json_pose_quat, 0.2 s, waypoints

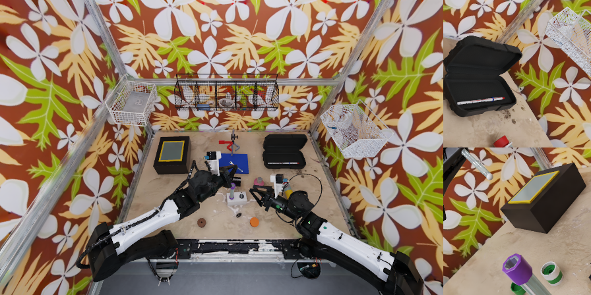R 196 -71 214, 57 82 -6, 66 -49 -57, 38. L 252 13 300, 68 -72 -11, -51 -58 64, 4. Camera -125 60 896, 63 1 -78, 0 -100 -1
{"right": {"position": [0.196, -0.071, 0.214], "rotation": [0.486, -0.715, -0.131, -0.485], "gripper": 0.038}, "left": {"position": [0.252, 0.013, 0.300], "rotation": [0.457, 0.744, -0.043, 0.485], "gripper": 0.004}}

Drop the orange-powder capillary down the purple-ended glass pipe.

{"right": {"position": [0.195, -0.054, 0.180], "rotation": [0.357, -0.691, -0.291, -0.557]}, "left": {"position": [0.236, 0.018, 0.277], "rotation": [0.321, 0.776, -0.241, 0.486], "gripper": 0.000}}
